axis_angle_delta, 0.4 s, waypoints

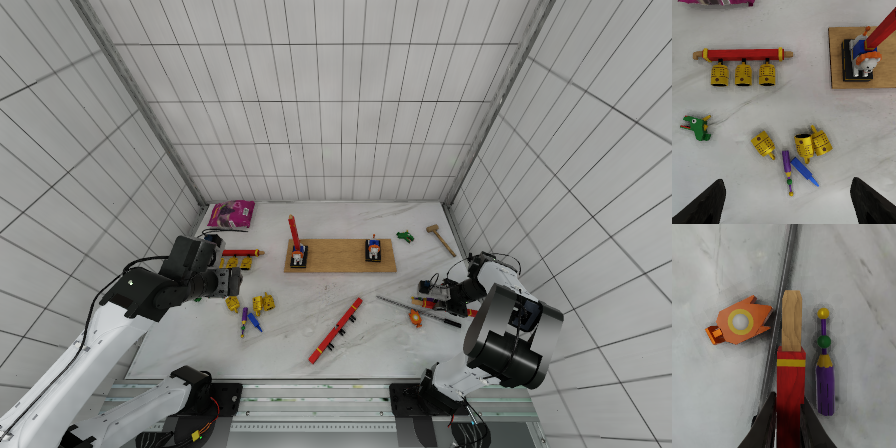R 238 -378 44, 6 34 -94, 98 -20 -1, 16. L 245 243 215, 53 0 -85, 0 -100 -1, 92. Camera -47 -62 794, 64 1 -77, 0 -100 -1

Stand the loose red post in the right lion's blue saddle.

right position: 0.0 -0.1 0.7; rotation: -0.88 -0.23 0.41 1.1; gripper: 0.5
left position: 0.0 0.0 0.0; rotation: -0.43 -0.81 -0.39 0.3
